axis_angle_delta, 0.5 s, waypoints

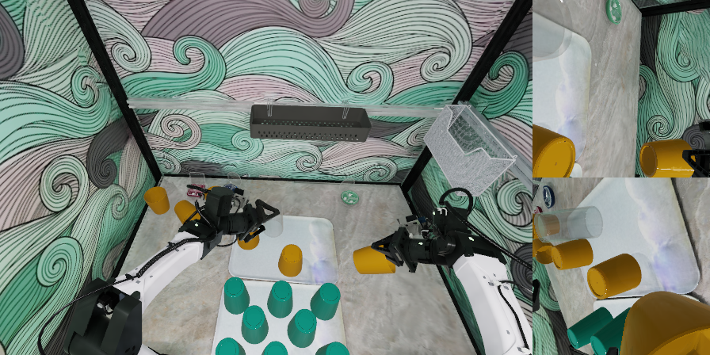R 307 -255 221, 41 61 -68, -31 -60 -74, 8. L 382 47 217, 41 -81 -42, 4 -44 90, 92. Camera -46 39 852, 69 3 -72, 5 -100 1

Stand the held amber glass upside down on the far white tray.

right position: 5.1 6.1 5.1; rotation: 0.90 -0.35 0.27 20.7; gripper: 0.0
left position: -1.7 -2.3 4.1; rotation: -0.99 -0.10 0.08 18.9; gripper: 9.3
